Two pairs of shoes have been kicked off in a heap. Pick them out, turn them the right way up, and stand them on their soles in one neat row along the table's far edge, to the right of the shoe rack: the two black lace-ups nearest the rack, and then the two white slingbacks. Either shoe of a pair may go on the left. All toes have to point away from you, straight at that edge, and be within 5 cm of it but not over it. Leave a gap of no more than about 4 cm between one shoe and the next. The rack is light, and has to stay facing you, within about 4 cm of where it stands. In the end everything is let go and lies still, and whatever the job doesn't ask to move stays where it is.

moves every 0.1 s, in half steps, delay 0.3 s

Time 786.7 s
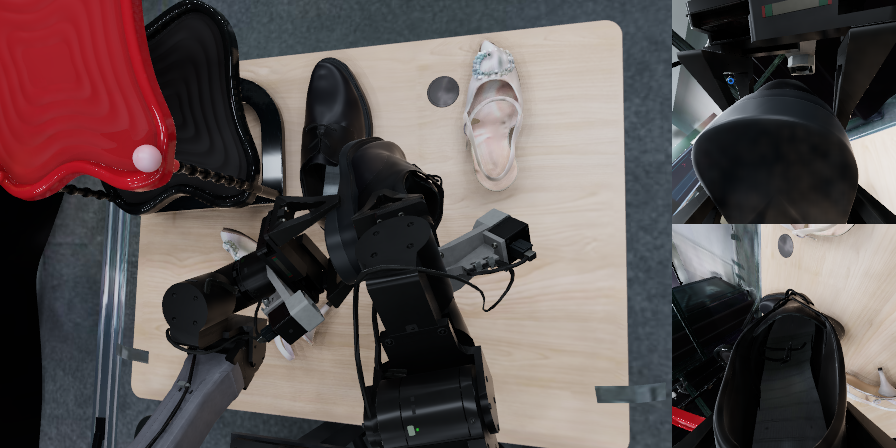C569 R463647265465573558507564424077 L453649266593491536531572438082

L453516460470510500500
R498496500 L452524470466506501500
R499492508508494497490 L437538487458492499500
R503490514515492491490 L427552505450482496500
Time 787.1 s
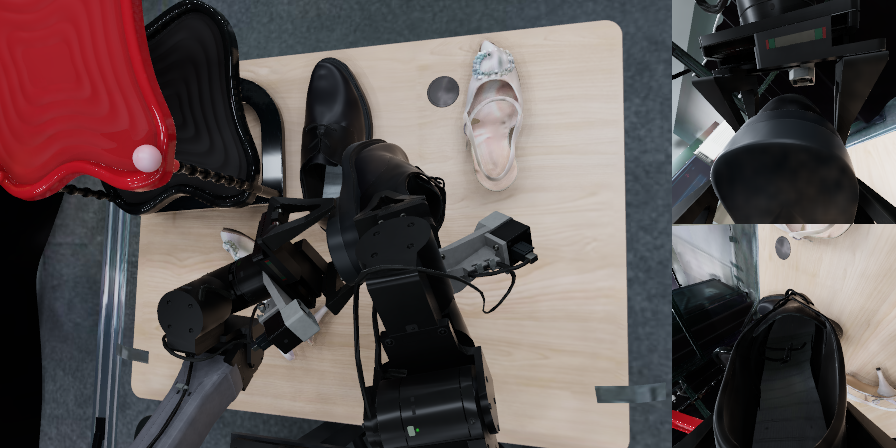C569 R463648265466574558507563423077 L453647264594489533529575441091

R505488516515492489490 L427560513446478496500
R500490532523488486490 L431584515436472493500
R495492544531484482490 L437610517425466490500
R490500557540480475490 L433630515417460488500
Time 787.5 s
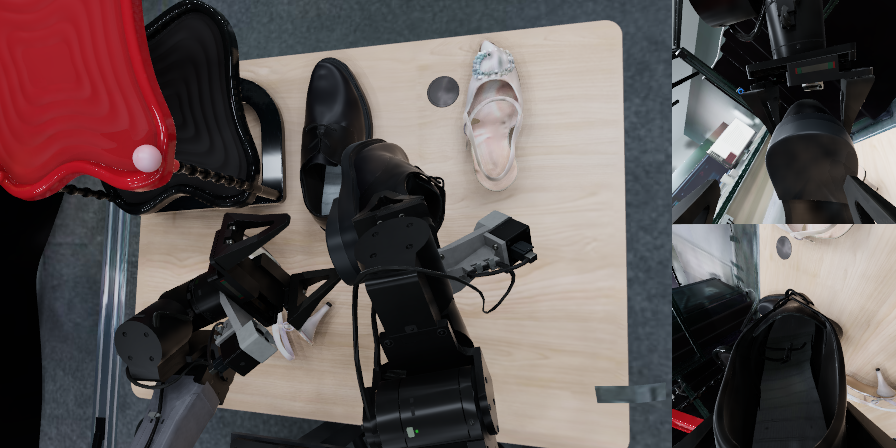C569 R463647265466574558509564423077 L442638260592488537532578446092

R483506567546476471490 L431638511415458488500
R481504573551474468490 L433650505413460488500
R483490567546482479490 L453644507423472488500
R483486571548482477490 L454652501421472486500
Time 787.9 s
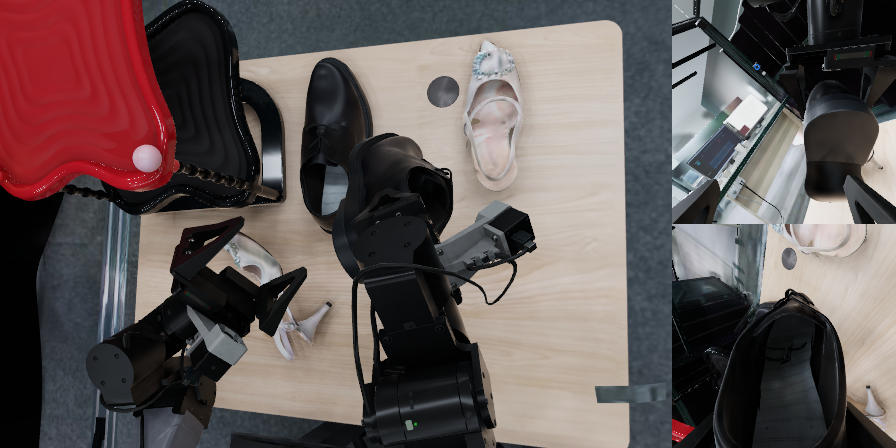C569 R464650266470574560521566428077 L432638260583489554544573447092

R487478563541488485490 L470642500429482487500
R483488565544486479490 L460644493427476485500
R481494567546484475490 L453642490425472484500
R479504569551480468490 L440634492425464482500
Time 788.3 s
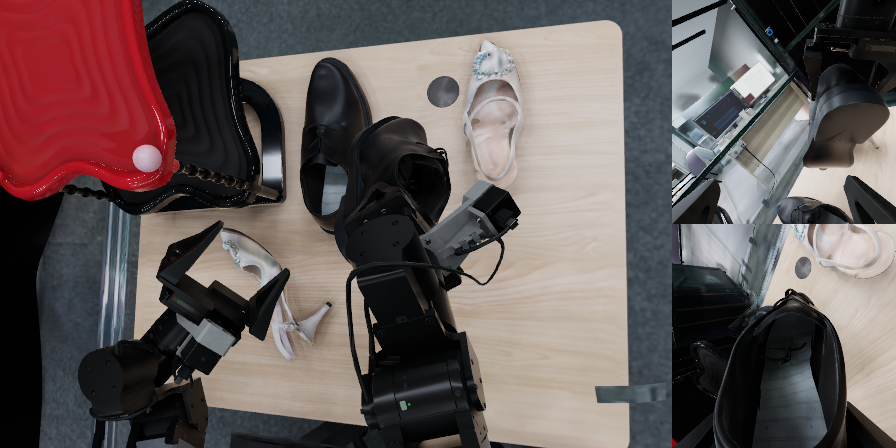C569 R463654270473571565538570439077 L424644260572497569555563446092

R481504569553480466490 L436620495425462482500
R481496571555482464490 L434618493423462480500
R483488571557482462490 L434614493421460478500
R483482567561484462490 L432600491424460476500
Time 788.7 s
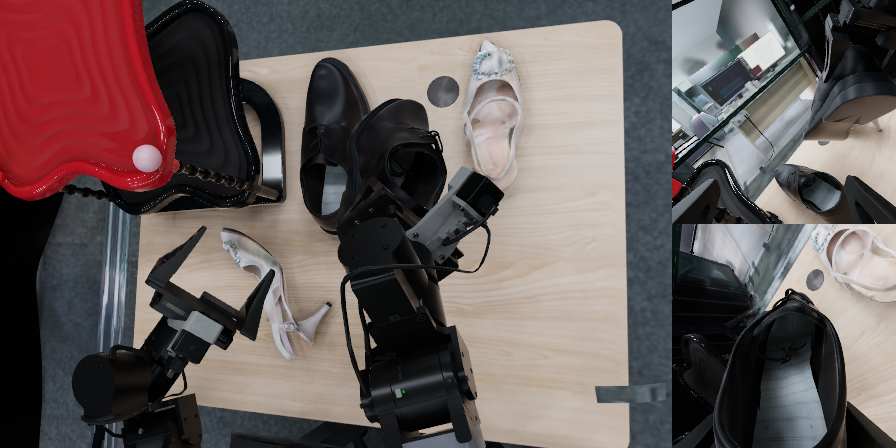C569 R461658273476568569551570449077 L417648260562503579564556448092

R483480563561484460490 L437594487426460474500
R486478557561486460490 L433592485424460472500
R486474555561488460490 L435594481422462470500
R488470549563490461490 L436586477422460468500
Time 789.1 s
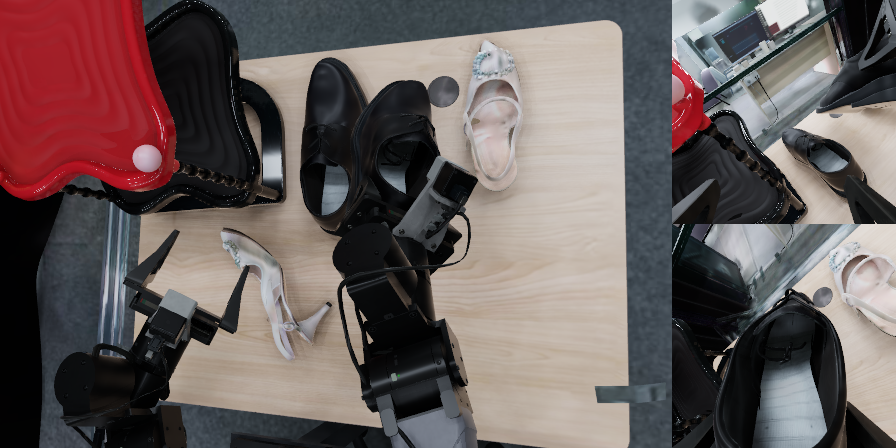C569 R459665277480562576571562468077 L404651261541518590578544456092

R491468545563492461490 L438584471422458466500
R493464540563494461490 L443580462424458464500
R495460536563496463490 L443576456426458464500
R498456530565498465490 L446572450428458465500
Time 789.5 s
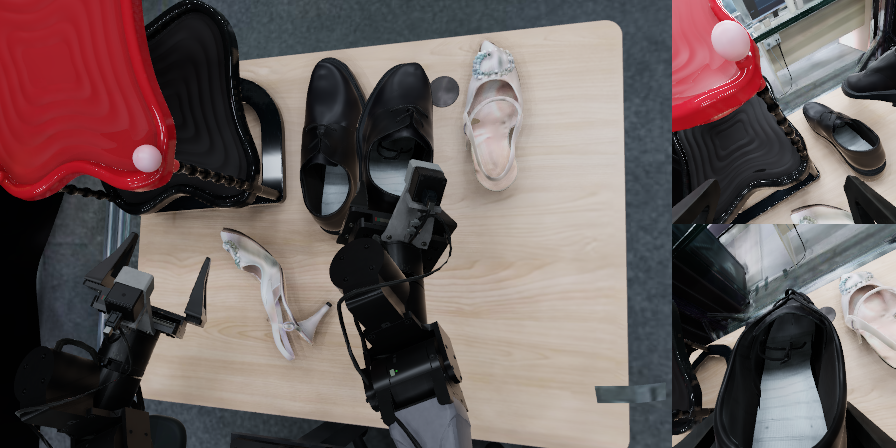C569 R457671279485554583586548485077 L391648262520532593588536468092

R498452526567500467490 L450566446431458463500
R498466522562500473490 L458562443435460463500
R497476518560500478490 L462560441436462465500
R498492522549502488490 L474568442442468466500
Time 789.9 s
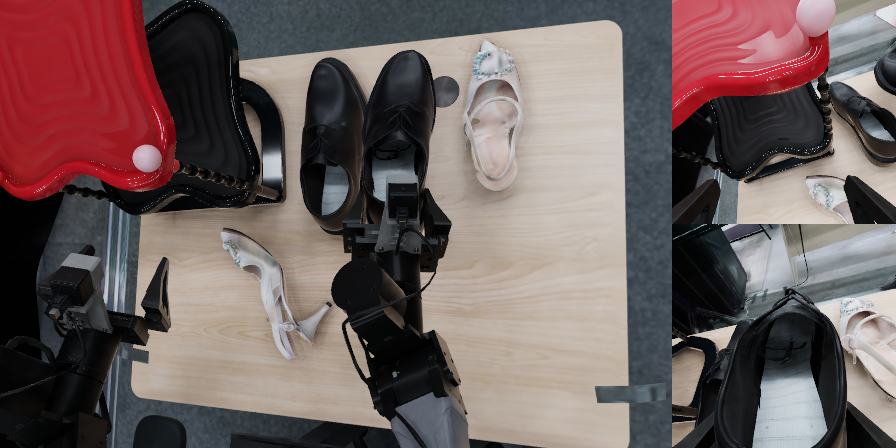C569 R456675279488545588595531497077 L381643260503544590594530482092

R500496526540502495490 L486574447446476466500
R502488528536502503490 L495582454452480464500
R502468526535504509490 L503582464456486465500
R506464523533504510490 L506578472464492469500
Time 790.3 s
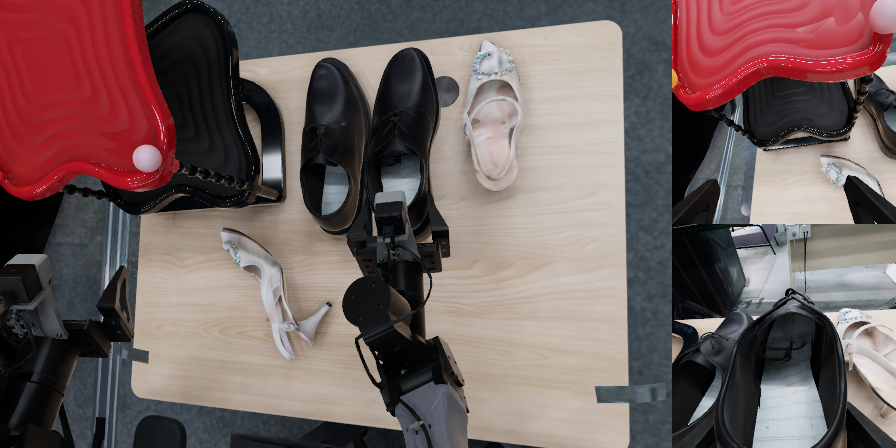C569 R456685279491536593599512505077 L370636255485555582596527499092

R507464521529506510490 L507570480468494472500
R509472517525506510490 L507566484472496474500
R509476515523506508490 L509562489474498474500
R511478513521506508490 L509566489474498474500
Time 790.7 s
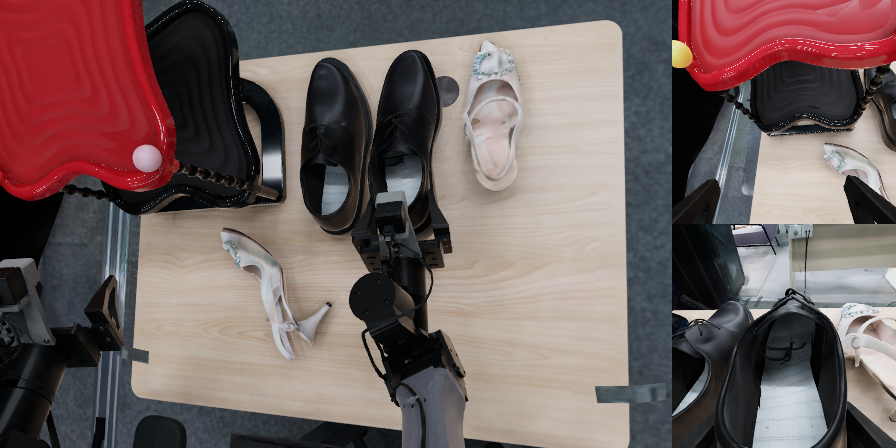C569 R455691280491535593599509506077 L368635252481560578597525504092

R511476513521506508490 L509568491474498474500
R511474515523508508490 L509568491474498474500
R511476515523508508490 L509568491474498474500
R513474515523508508490 L509568493474500474500
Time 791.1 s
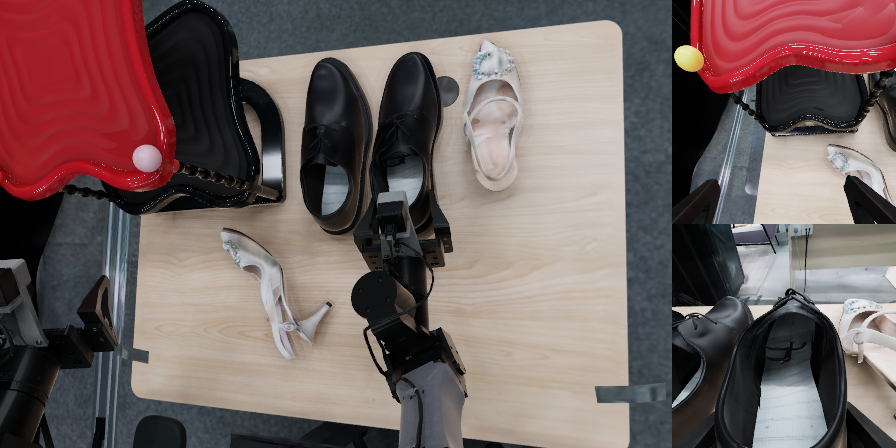C569 R455693280491535593599509506077 L367633252479559578596527505092

R513468513523508510490 L509572491474500472500
R513462513523508510490 L511576491472500472500
R513462513523508510490 L513578491472500472500
R513462513523508510490 L515578491472502472500
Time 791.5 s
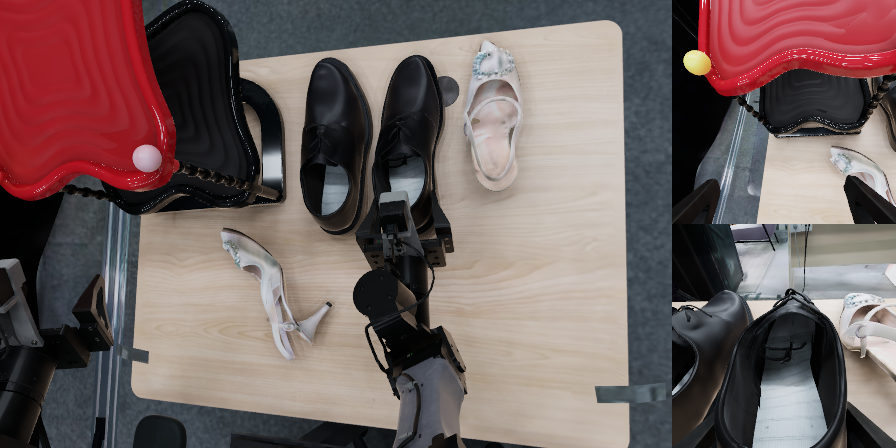C569 R455696281492536593599508506077 L366632252477558578596528507092

R513462513523508510490 L515578491472502472500
R513462513523508510490 L517570489476502472500
R511462513521506510490 L519552485482502477500
R509460515521506508490 L521536486487502483500
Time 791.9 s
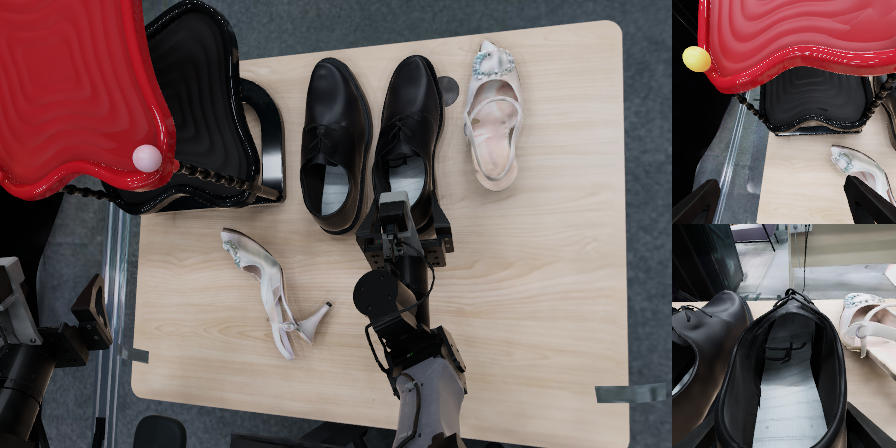C569 R455696281492536593599508506077 L365633252478561576596527507092

R505458514520504507490 L517526489491502487500
R501460512520502507490 L513520493495502492500
R495462510516500507490 L506514496496502496500
R493470508514498507490 L502512500
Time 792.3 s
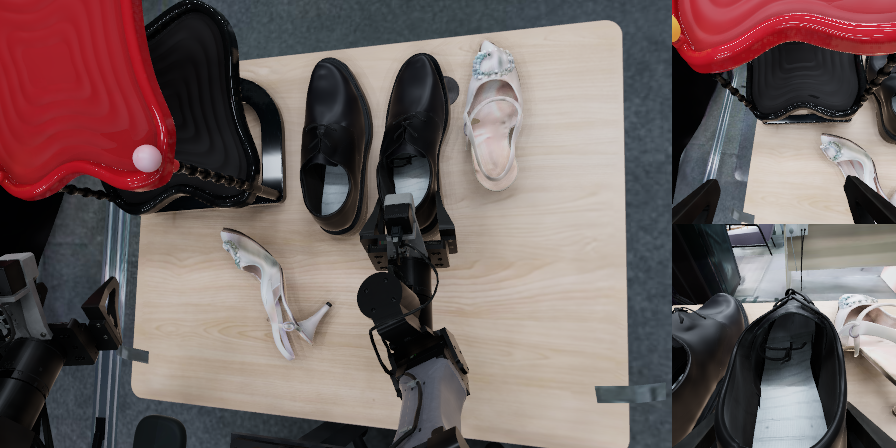C569 R456697281493534594600509504077 L366639251482567572598520505092

R494478506510498505490 L500506500
R496484504506498502490
R496494502
hold
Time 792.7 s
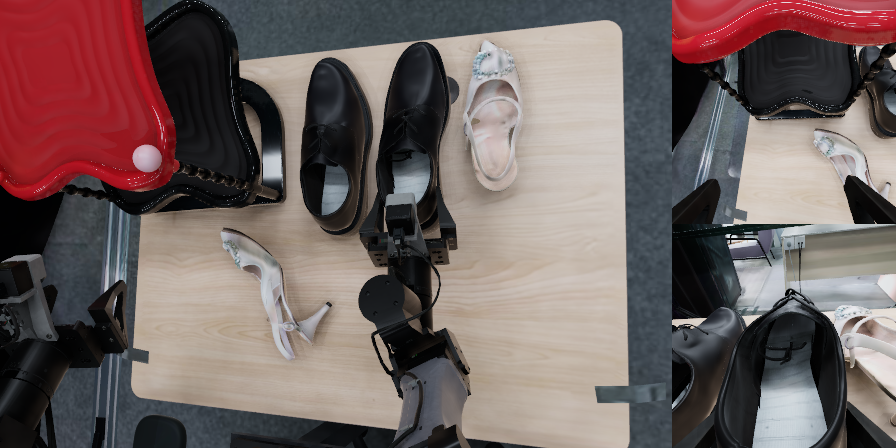C569 R457693282494528596599511503077 L368641250486569570599516504092

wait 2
R494502502508496503490
R492504501516494505490
R492520499514494505490
R494530498506494502490
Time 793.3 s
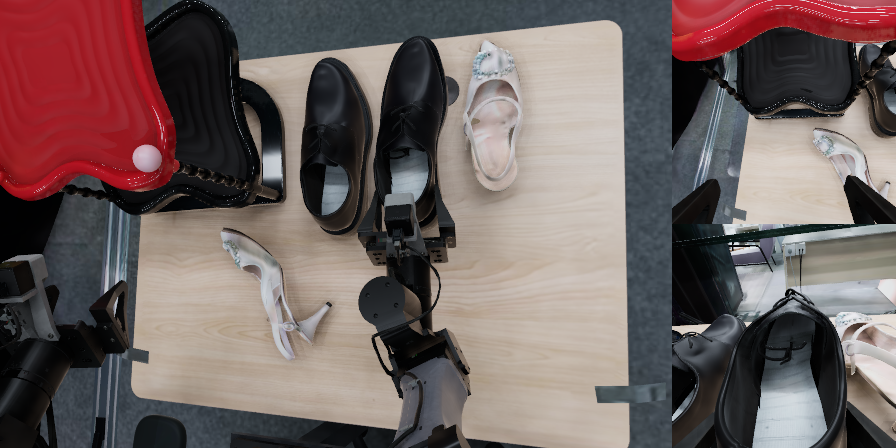C569 R457691282494526596599512503077 L368641250486570570599516504092

R496526498
R496518500
R496508500
R496510498502498502490
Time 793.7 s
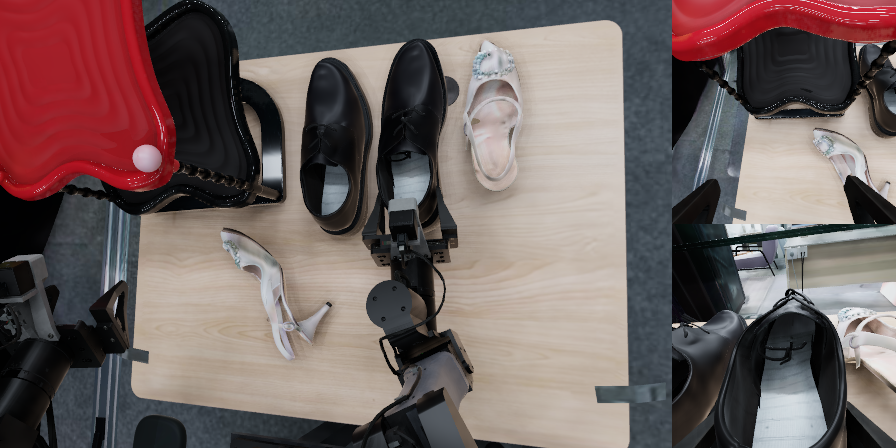C569 R457696282493523597599512505077 L368641250486570570599516504092

R498512496500498500490
R498518496
R500524496496500498490
R500526494494500498490
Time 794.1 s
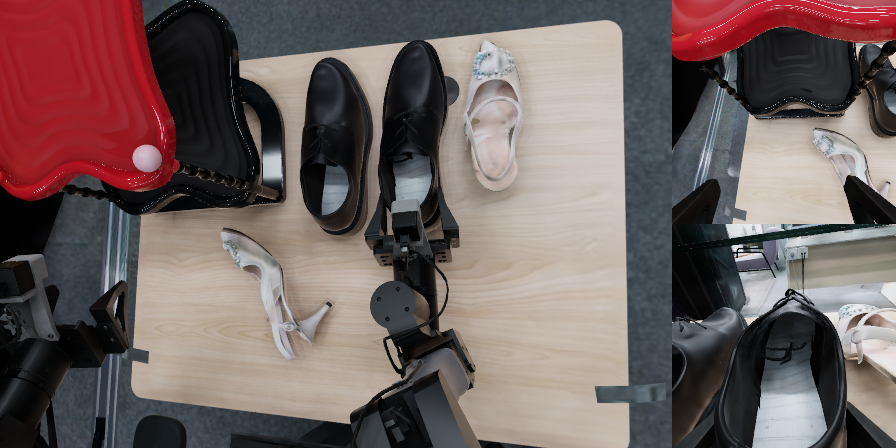C569 R457698282492522597599512505077 L368641250486570570599516504092

R500520496
R500516496
R500512496
R500510496
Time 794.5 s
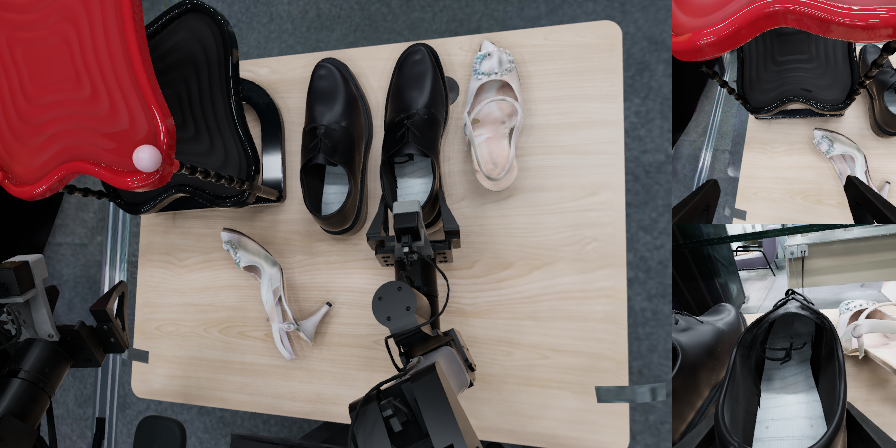C569 R457700282493522597599512505077 L368641250486570570599516504092

R500508496
R500508496
R500508496
R500508496
R500508498
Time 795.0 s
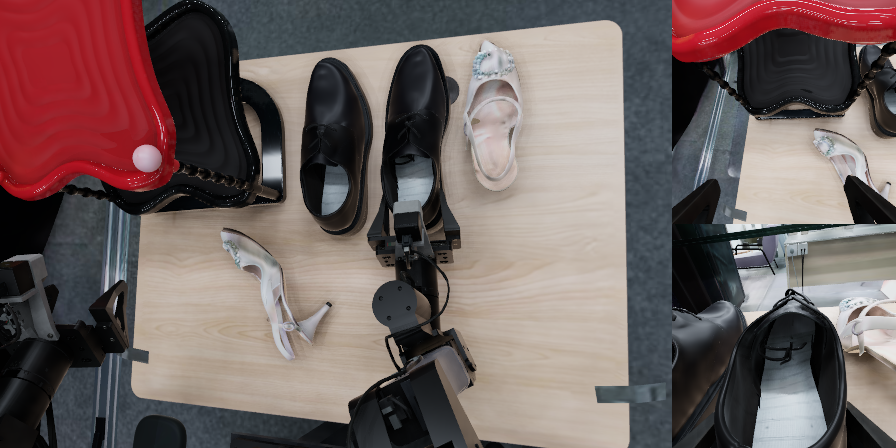C569 R457701282493523597599512505077 L368641250486569570599516504092

R500506498
R500506498
R500506498
R500506498
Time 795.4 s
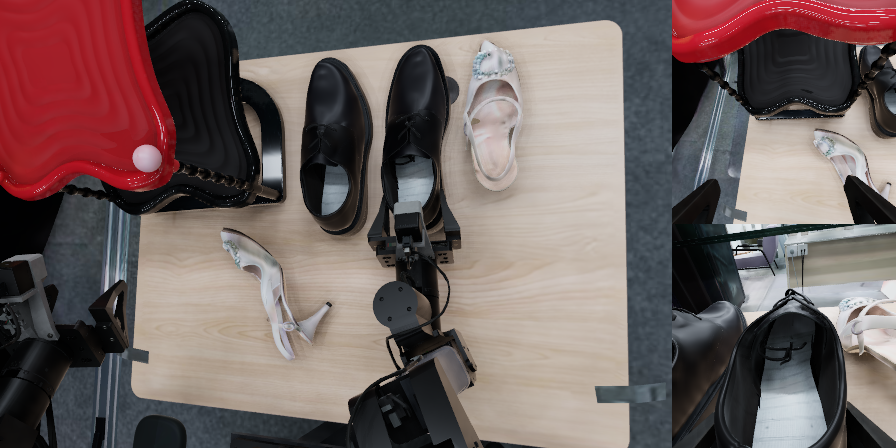C569 R457701282493523597599512505077 L368641250486569571599516504092

R500506498
R500506498
R500506498
R500506498
R500506498
R500506498498500500516
R500506498498500500516
R500506498498500500514
R500520496492500497500
R502526494488500495500
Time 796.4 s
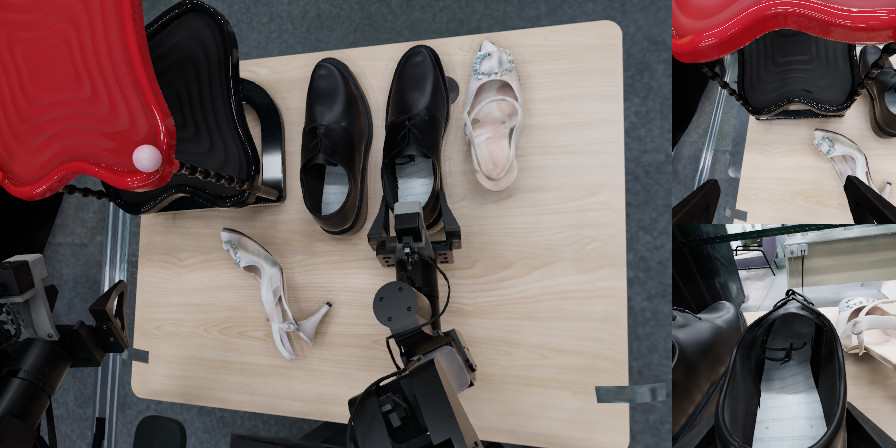C569 R457700282493521597599513505084 L368641250486569571599516504092

R502526494488500495500
R502526494488500495500
R502524494490500495500
R502518496492500495500
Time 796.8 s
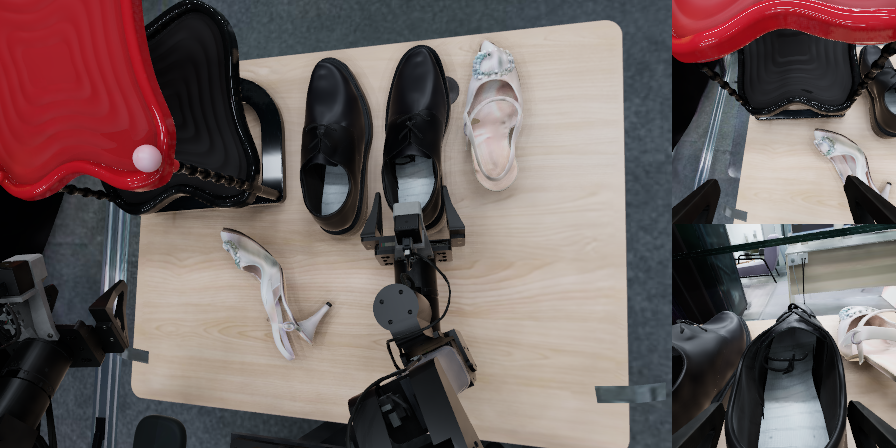C569 R457699283492518598599514505091 L368641250486569571599516504092

R500512496
R500508498
hold
hold
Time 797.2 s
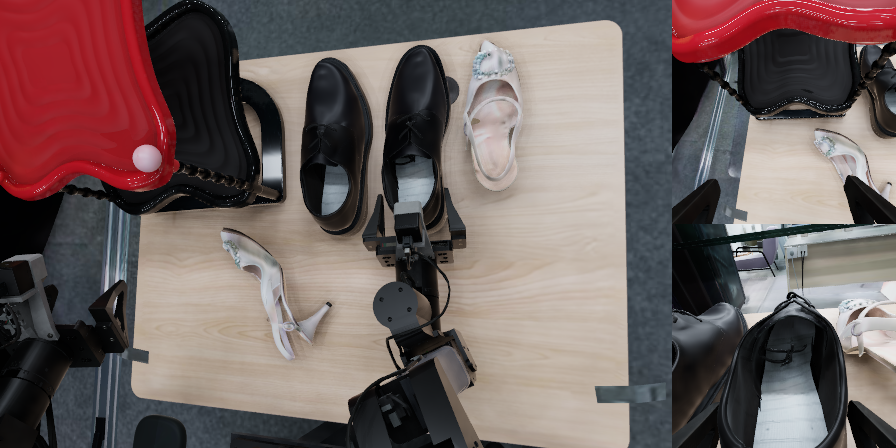C569 R457701282493522597599512505091 L368641250486569570599516504092

hold
hold
R510494473494506498500
R520488445486512495500
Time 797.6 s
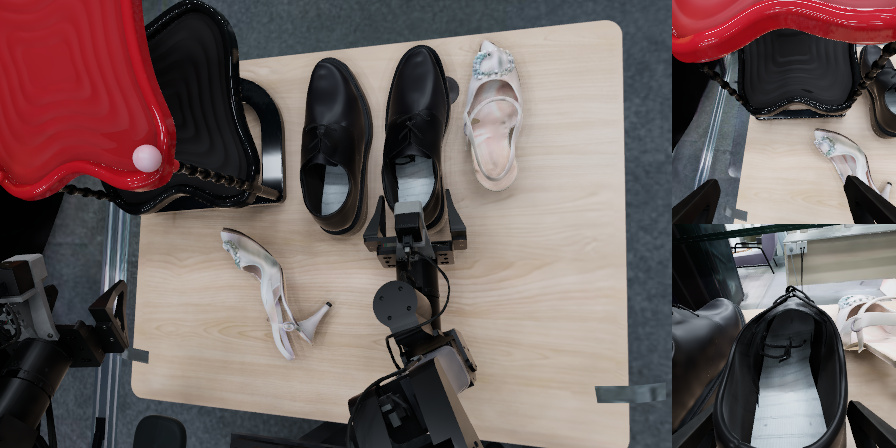C569 R457702282493524597599511504091 L368641250486569570599516504092

R522476423484510493500
R512454419488504495500
R507464430490502495500
R485464427488488497500
R460460421488474497500
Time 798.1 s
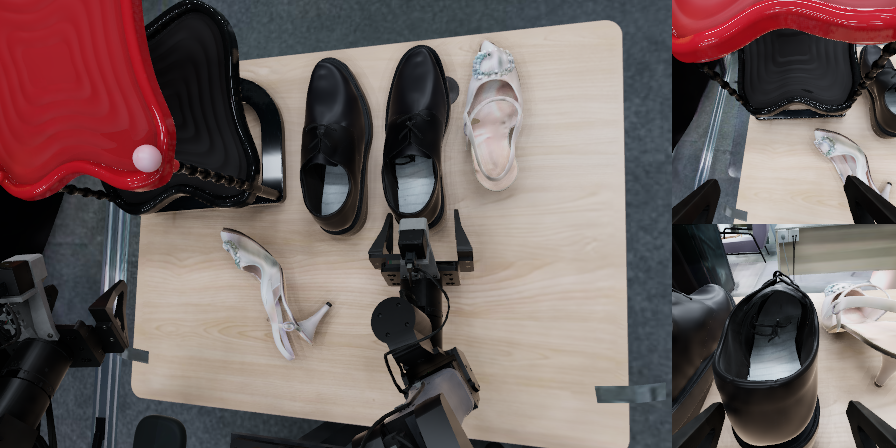C569 R460701273497530595600508500091 L368641250486569570599516504092

R436458443488466499500
R420464474486462499500
R422486496482464495500
R408488499478460494500
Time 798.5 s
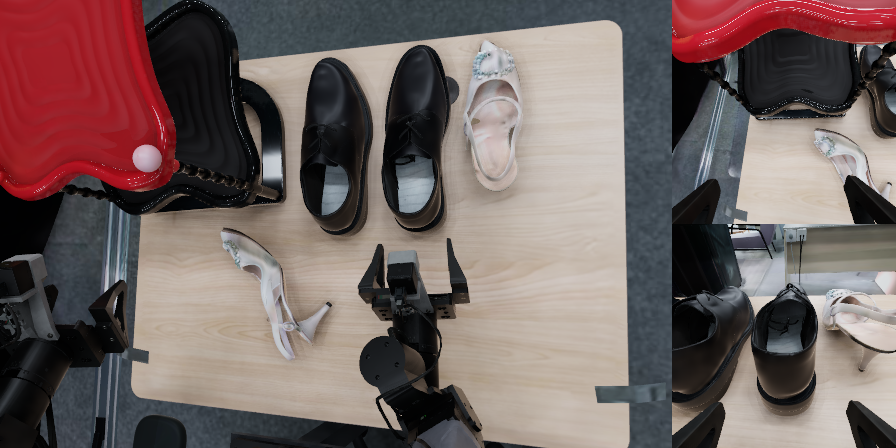C569 R457691262492532595600507506091 L368641250486569570599516504092

R398482492478454494500
R393490484474448494492
R393498478471446492492
R398500472469446490495
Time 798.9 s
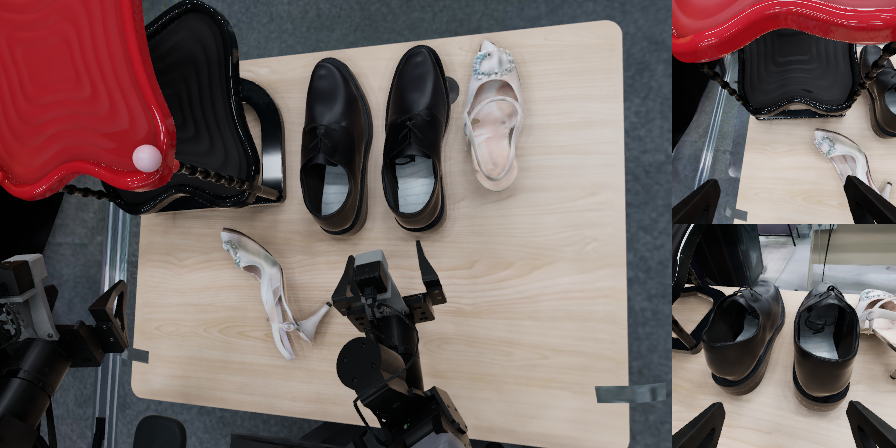C569 R447689261479540589598507520091 L368641250486569570599516504092

R400500467467444490500
R407498461465444487500
R413496457465444487500
R417496456467444488500
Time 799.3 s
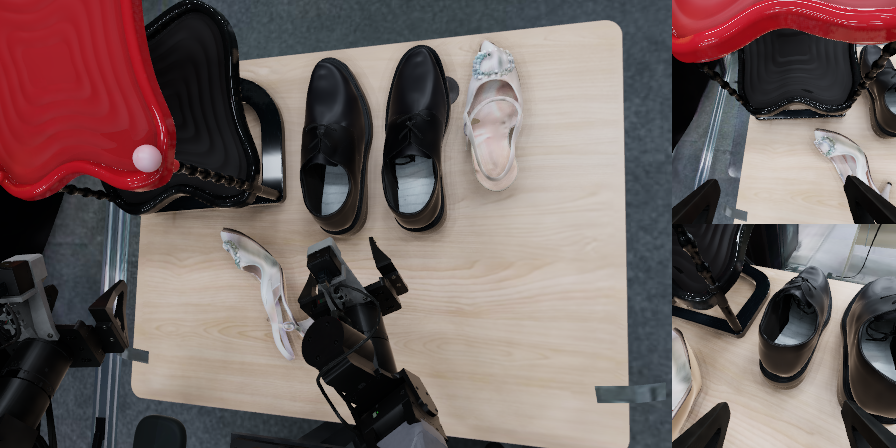C569 R433687260462551577591508540084 L368641250486569570599516504092

R423496452465444487500
R431496459467446490500
R434492465467446492500
R438490471468450494500
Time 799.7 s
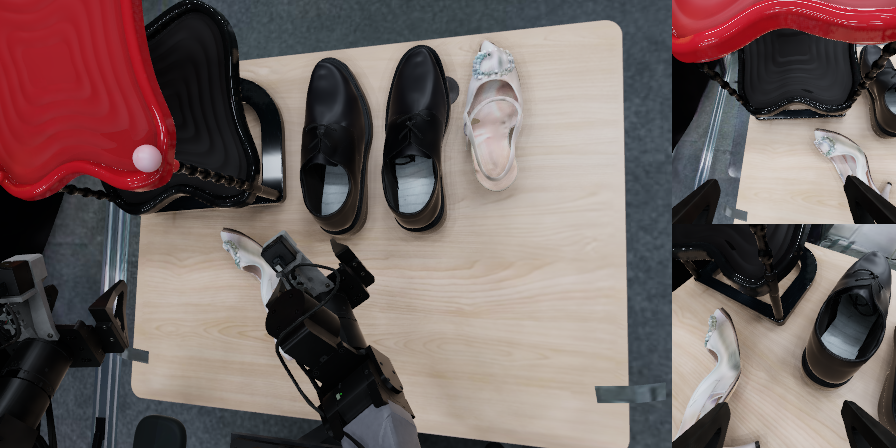C569 R422685258450563559581510558083 L368641250486569570599516504092

R442490476470454496500
R445490486478462500500
R450490494486470503500
R456490499490478505500
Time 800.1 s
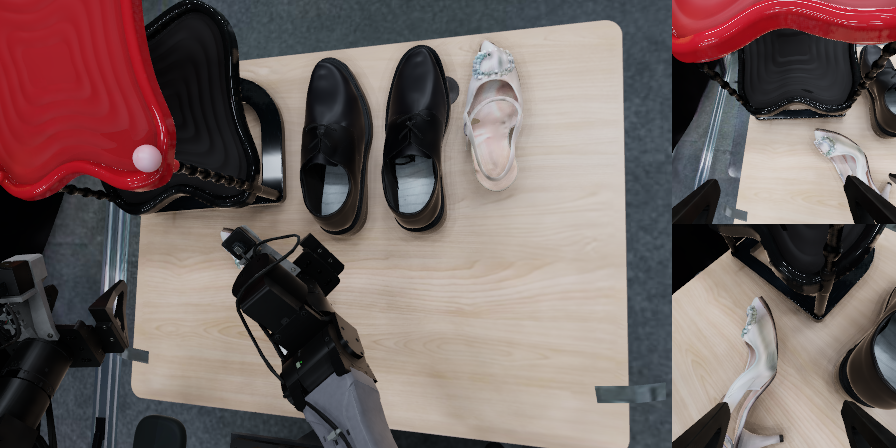C569 R412683257443573538567516572083 L368641250486569570599516504092

R464498495494482506500
R470504494494486506500
R475508492496488504500
R474508496496490506500
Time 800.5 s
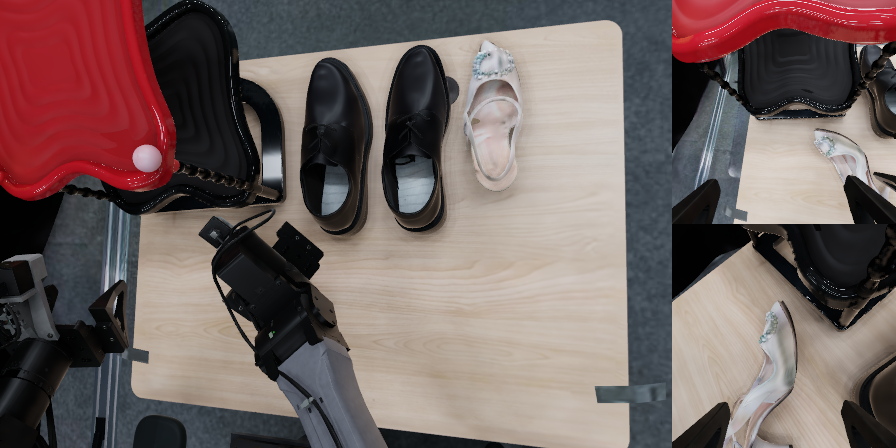C569 R405683258440575527560520578083 L368641250486569570599516504092

R474504496498490506500
R470500496499490508500
R468500498499490508500
R468496498501490508500
